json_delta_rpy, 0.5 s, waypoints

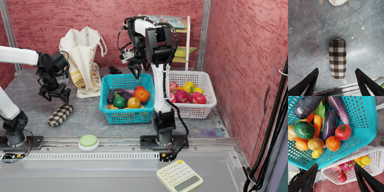R 309 -214 185, 3 -9 -100, 86 -51 7, 88. L 207 178 92, 23 -7 -97, -31 -95 0, 88. Camera -861 -207 761, 86 -1 -52, -1 -100 0

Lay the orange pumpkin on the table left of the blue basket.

{"right": {"position": {"x": -5.9, "y": -1.6, "z": -2.8}, "rotation": {"roll": -0.5, "pitch": 1.4, "yaw": 0.5}}, "left": {"position": {"x": -2.9, "y": 1.2, "z": -0.3}, "rotation": {"roll": 0.5, "pitch": 0.8, "yaw": 0.2}, "grip": 0.90}}
